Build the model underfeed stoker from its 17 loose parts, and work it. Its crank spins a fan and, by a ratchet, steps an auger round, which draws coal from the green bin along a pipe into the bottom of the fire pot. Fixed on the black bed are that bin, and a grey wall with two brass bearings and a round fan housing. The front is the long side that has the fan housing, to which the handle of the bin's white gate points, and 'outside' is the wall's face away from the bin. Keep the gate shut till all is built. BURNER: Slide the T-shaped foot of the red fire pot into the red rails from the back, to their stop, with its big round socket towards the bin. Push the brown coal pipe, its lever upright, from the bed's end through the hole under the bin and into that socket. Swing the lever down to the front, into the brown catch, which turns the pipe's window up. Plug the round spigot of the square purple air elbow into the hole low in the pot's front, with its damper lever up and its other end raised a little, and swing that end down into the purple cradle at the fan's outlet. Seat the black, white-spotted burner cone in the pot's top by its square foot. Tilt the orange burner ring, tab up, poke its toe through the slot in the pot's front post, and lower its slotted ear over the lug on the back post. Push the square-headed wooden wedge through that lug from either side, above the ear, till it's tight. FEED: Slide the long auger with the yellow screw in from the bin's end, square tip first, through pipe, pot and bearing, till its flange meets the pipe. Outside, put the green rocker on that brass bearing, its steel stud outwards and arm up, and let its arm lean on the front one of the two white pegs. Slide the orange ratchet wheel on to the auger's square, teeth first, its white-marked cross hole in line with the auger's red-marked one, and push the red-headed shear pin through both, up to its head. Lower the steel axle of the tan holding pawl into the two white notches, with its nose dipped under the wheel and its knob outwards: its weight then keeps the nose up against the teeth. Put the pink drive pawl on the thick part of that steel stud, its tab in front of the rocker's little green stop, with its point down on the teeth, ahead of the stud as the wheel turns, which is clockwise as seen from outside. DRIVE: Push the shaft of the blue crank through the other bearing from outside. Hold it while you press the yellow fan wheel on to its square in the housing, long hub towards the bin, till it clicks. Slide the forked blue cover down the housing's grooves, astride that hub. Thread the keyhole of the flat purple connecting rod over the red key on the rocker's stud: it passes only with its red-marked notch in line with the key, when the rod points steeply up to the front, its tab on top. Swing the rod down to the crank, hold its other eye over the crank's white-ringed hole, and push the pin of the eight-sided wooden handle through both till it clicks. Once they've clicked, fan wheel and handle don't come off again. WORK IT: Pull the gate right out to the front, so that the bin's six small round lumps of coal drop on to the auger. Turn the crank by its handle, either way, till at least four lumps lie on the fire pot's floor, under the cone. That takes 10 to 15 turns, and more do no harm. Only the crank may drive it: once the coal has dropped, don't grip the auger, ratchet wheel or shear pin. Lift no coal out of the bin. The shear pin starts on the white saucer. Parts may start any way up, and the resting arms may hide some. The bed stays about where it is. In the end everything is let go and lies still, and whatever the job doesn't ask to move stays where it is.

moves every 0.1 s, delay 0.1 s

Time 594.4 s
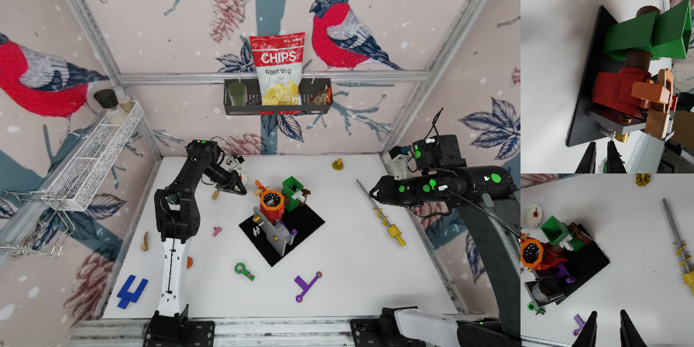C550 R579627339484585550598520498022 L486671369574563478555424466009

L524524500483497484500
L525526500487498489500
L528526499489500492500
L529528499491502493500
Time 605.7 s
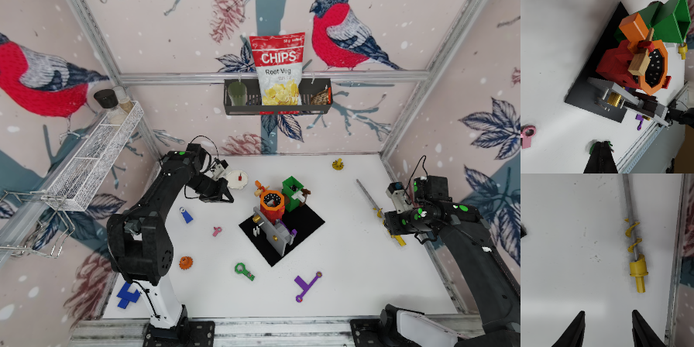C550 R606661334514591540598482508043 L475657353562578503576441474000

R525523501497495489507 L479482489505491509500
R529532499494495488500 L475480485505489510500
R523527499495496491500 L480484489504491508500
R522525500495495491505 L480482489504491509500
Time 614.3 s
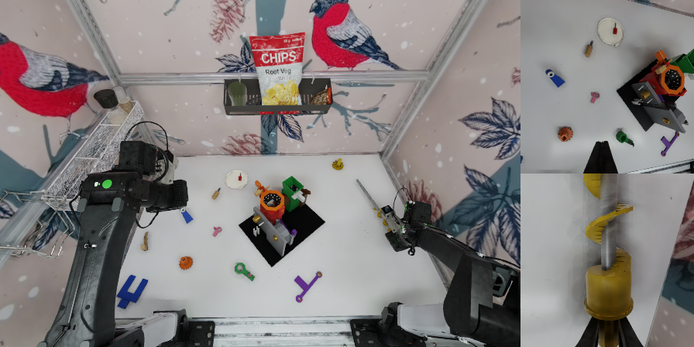C550 R629694336539586532586454521018 L449628336522585549597475501000

R500500501500500500483
R500500501
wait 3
R502490505502500499490
R504480510505500498490
R504470511506500498490
R505461512507500497490
R505458513508500497490
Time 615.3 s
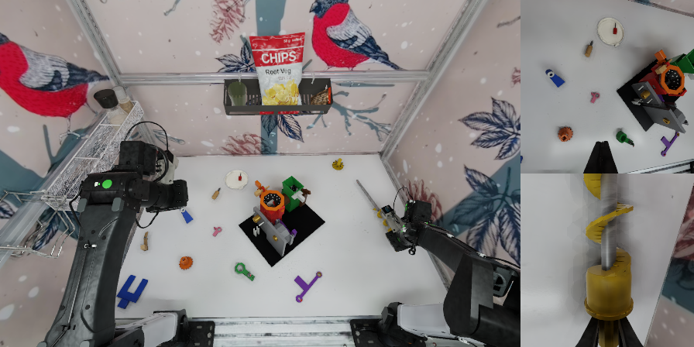C550 R629693335538587531586454522018 L449628336522585549597475501000

R505460514509500497490
R504469512507500497490
R504478509506500498490
R503484507505500498490
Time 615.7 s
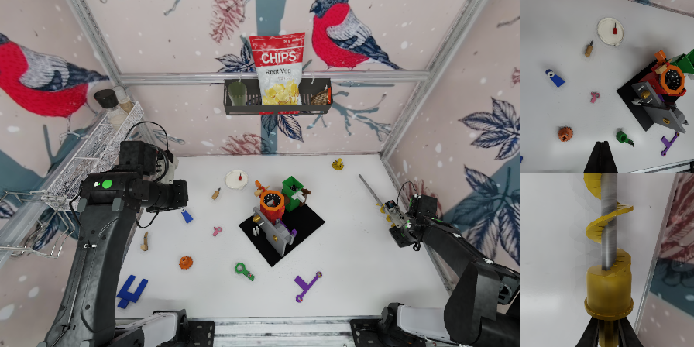C550 R629687336539586533586453521018 L449628336522585549597475501000

R502487506505500498490
R502489506504500499490
R502491505504500499490
R501493504503500499490
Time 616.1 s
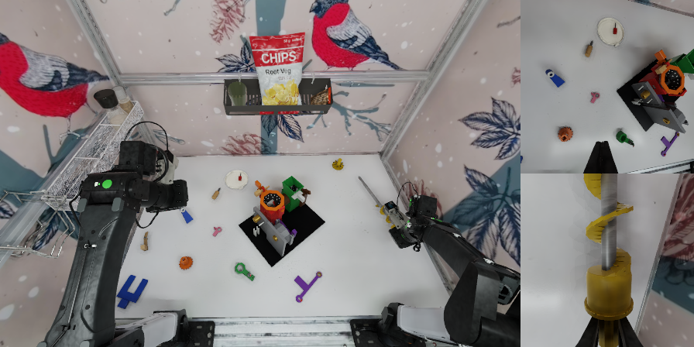C550 R629687335538587531586454522018 L449628336522585549597475501000

R501495503
R501496503502500499490
R501496503
R502494504503500499490
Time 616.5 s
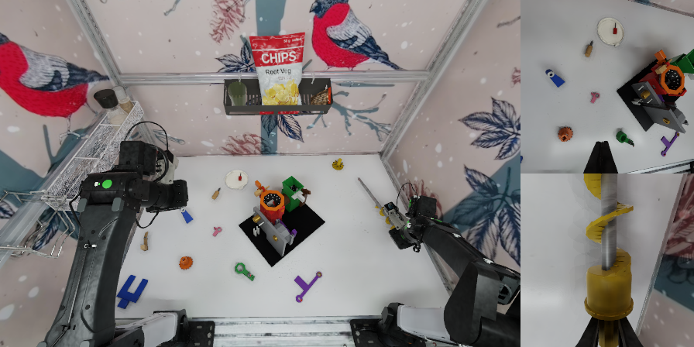C550 R628688335538588530587455522018 L449628336522585549597475501000

R502494505503500499490
R502494505504500499490
R502494506504500499490
R502494506504500499490
R502494506504499499490
R502494506504500499490
R501494506504500499490
R501494506504500499490
R502494506504500499490
R502494506504500499490
R502494506504500499490
R502494506504500499490
R502494506504500499490
R501494506504500499490
R501494506504500499490
R501494505503500499490
R502494505503500499490
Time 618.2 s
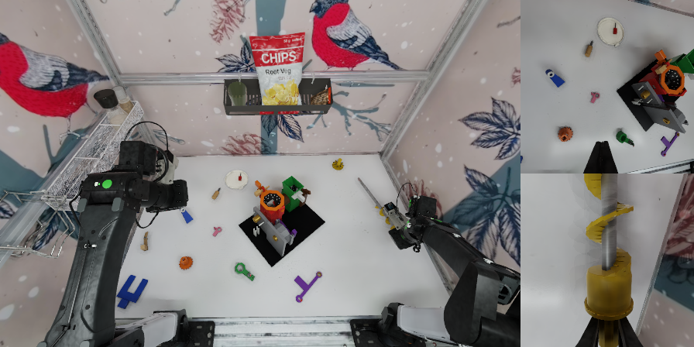C550 R628688335538588530586455522018 L449628336522585549597475501000

R501494504503500499490
R501494504503500499490
R501494504503500499490
R502494504503500499490
R502494504503500499490
R501495504503500499490
R501495504503500499490
R501495504
R501495504
R501495503
R501495503
R501489515507497500490 L509504504500506499500
R501483527512494500490 L517508509500511499500
R499481539515489501490 L527513517502517500500
R495479548518485503490 L535515523503521500500
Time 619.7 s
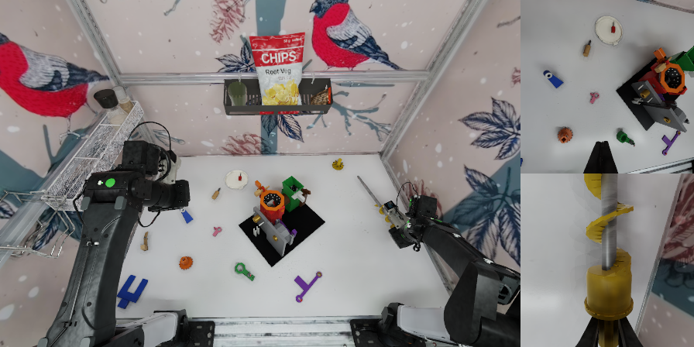C550 R628687337537586534586454523018 L450629337524585547597475497000

R496481543515487503490 L529510519504518500500
R495482543515485502490 L530508521506518499500
R495482544516484502490 L532508522508519499500
R494483542516484502490 L534509522507519499500
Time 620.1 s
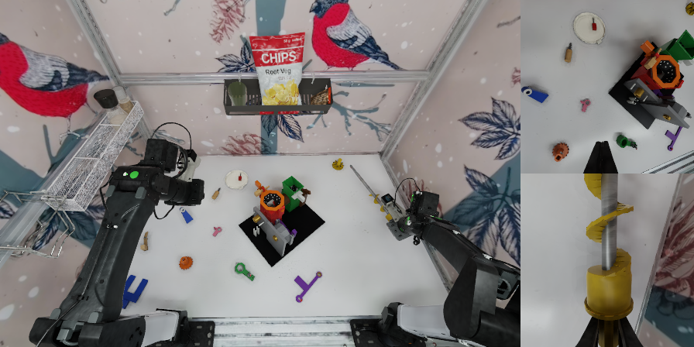C550 R626684347530583547584453529018 L459634343530585544595476480000

R494482544517483502490 L537511525507520499500
R494479546518482501490 L537511527508520499500
R494479545517482501490 L537510525508520499500
R493478545518482500490 L538510526509520499500
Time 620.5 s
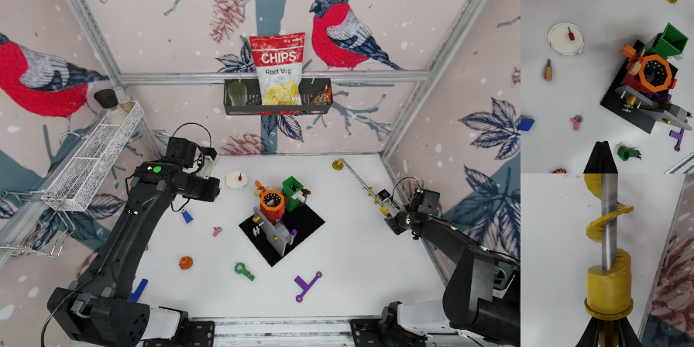C550 R624684356520578559580452536018 L468639349538583541590478462000

R492478544518482499490 L539508527509520499500
R492478543518482499490 L540507528510520498500
R492478542518482499490 L541505529511520498500
R492477542519482499490 L542499531513519497500
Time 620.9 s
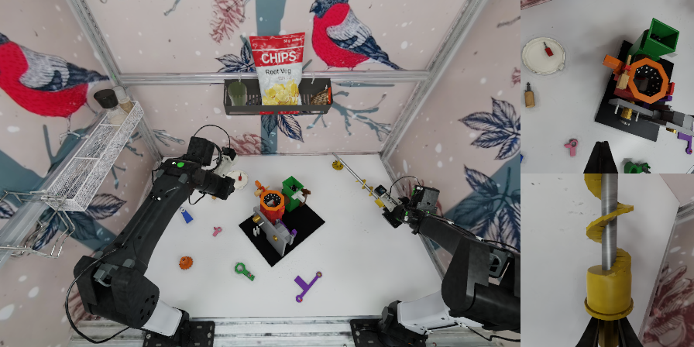C550 R622682366509570570574448543018 L480647357544582536581481444000

R493477541519482499490 L544495532514519497500
R495478533516486499490 L534491524512515496500
R494478532516486498490 L533494523511515496500
R494478532516485498490 L534497524511516497500
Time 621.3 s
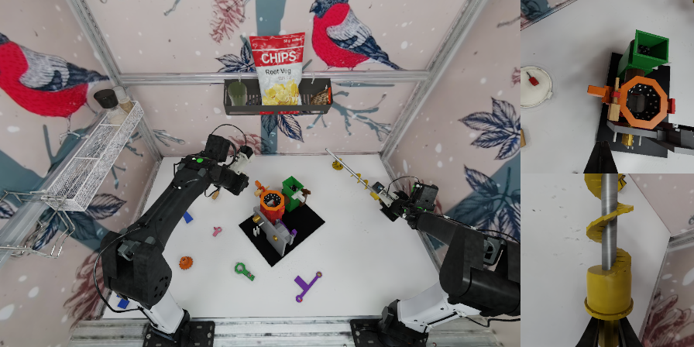C550 R620681373501563577568443546018 L489650364549579536572486432000

R493479535516484498490 L541500528511518497500
R494481529514486498490 L536500522509515497500
R493481529515486498490 L535501521509515497500
R492481530516484497490 L536500521510515497500
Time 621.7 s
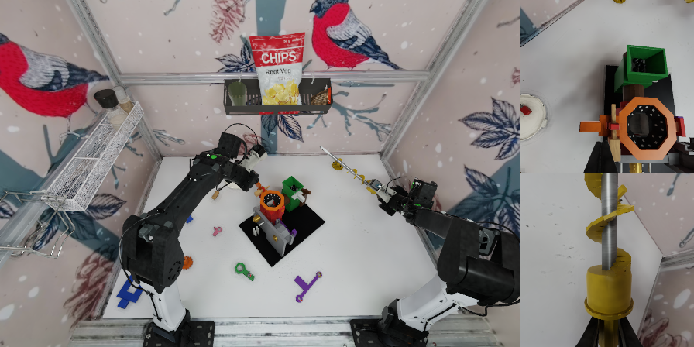C550 R618679380493555583561437548018 L498654371554577534562490422000

R491481533517483497490 L540501525511516496500
R489481537519480496490 L537503522509515496500
R486479540521478495490 L532503518508514497500
R484478543523476494490 L522497512507510497500
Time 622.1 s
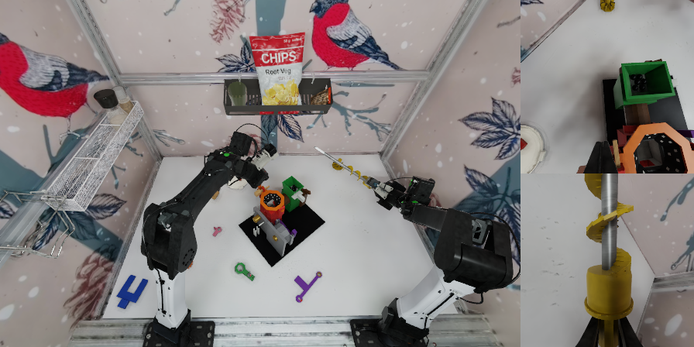C550 R616678390482546587552429548018 L507658378559575532552496415000

R481478542524474493490 L515491506506507497500
R481479540524474493490 L505488501504503497500
R480480538524474493490 L498485500503499498500
R479481536523474492490 L498486500502499498500
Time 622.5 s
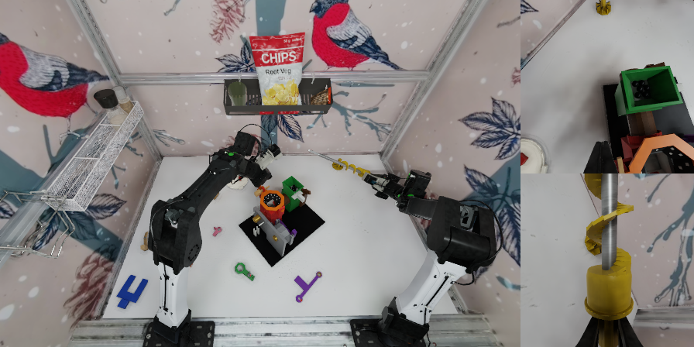C550 R614676400469533589539419544018 L509659380559574532550498413000

R478483535523474492490 L499486499502500498500
R478484533522474492490 L500486499502500498500
R478487531522475492490 L500486498502500498500
R478491529520475492490 L501486498502500498500
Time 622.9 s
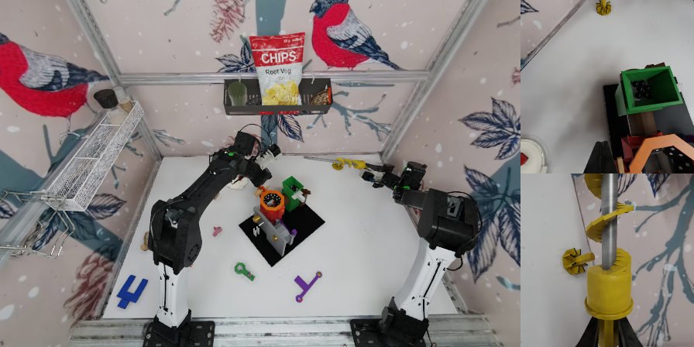C550 R611672414451517585522407531018 L509659380559574532550498413000

R478494527519475492490 L501486498502500498500
R479497526518476493490 L500486498502500498500
R479500525516476493490 L500486499502500498500
R480502524515476494490 L500486499502500498500
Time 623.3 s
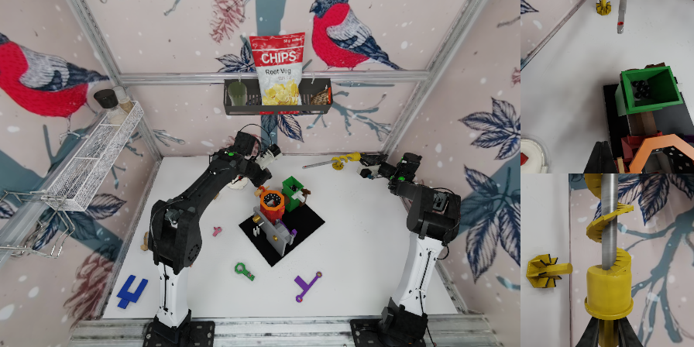C550 R608669424437506577509402515018 L509659380559574532550498413000

R480504523514477494490 L501486498502500498500
R480509516511479495490 L501486498502500498500
R480514510507482496490 L501486498502500498500
R481506501504487497490 L500486499502500498500
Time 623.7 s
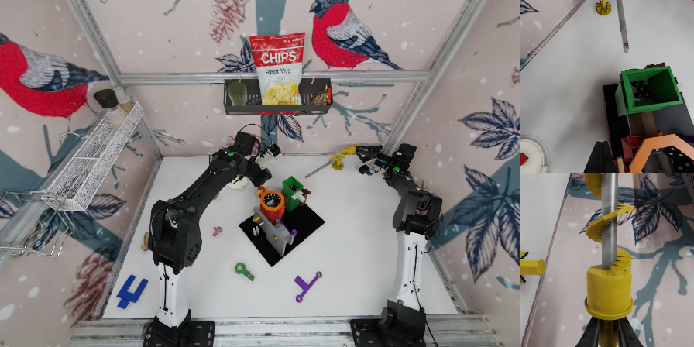C550 R604667433423498563497400493018 L509659380559574532550498413000

R484497495503492498490 L500486499502500498500
R486491492502495499490 L500486499502500498500
R489491493501497500490 L501486498502500498500
R490484495503498499490 L501486498502500498500
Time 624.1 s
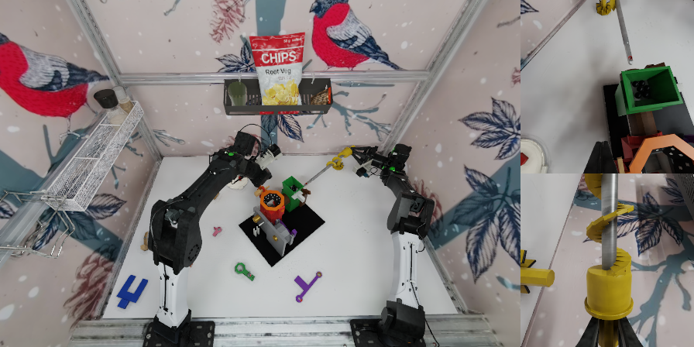C550 R601672433420498560497400492018 L509659380559574532550498413000

R492475496504498499490 L501487498
R493472497505498499490 L500489499
R495477499504499499490 L500491499
R497484500502500500490 L500491499
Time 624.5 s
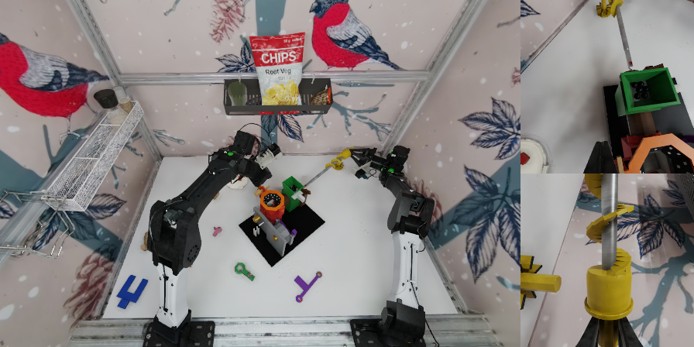C550 R600672432419498559496400491018 L509658380560573533550498413000

R498490501 L501491499
R499493501499500500490 L501491499
R500495502 L501491499
R500498503498501501490 L501491499
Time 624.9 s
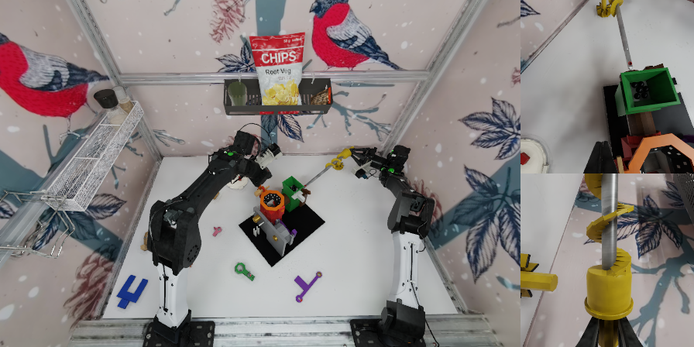C550 R600671432419498559495401490018 L509658380560573533550498413000

R501499503 L501491499
R501499503 L501491499
R501499502 L500491499
R500499502 L500493499
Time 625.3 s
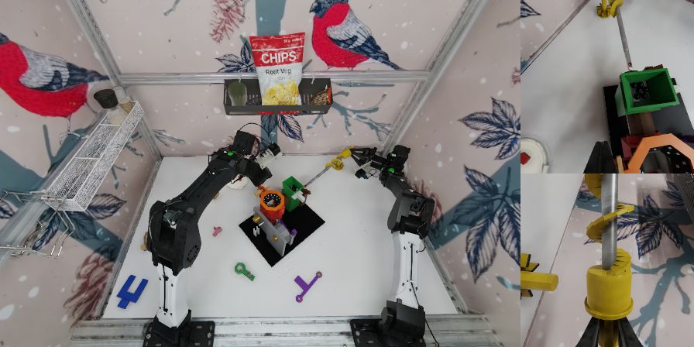C550 R600671432419498559495401490018 L509657380560573533550498413000

R500499502 L501495500
R500499502 L501498500
R500499502
R500499502
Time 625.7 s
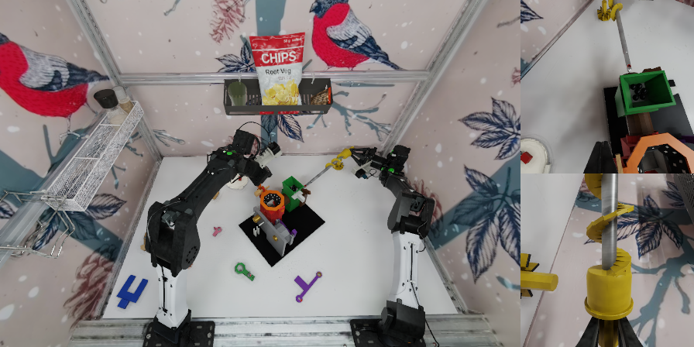C550 R600671432420498559495401490018 L509656380560572534550499413000

R500499502
hold
R500503501
R500505501
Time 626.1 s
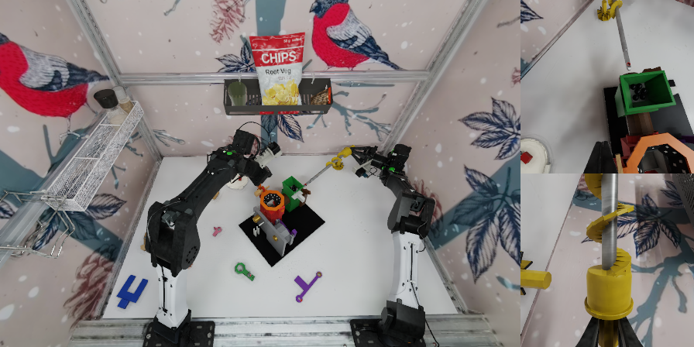C550 R601670432420497560495401489018 L509656380560572534550499413000

R500506501
R500506500
R500508500497501501490
R499509500497501501490
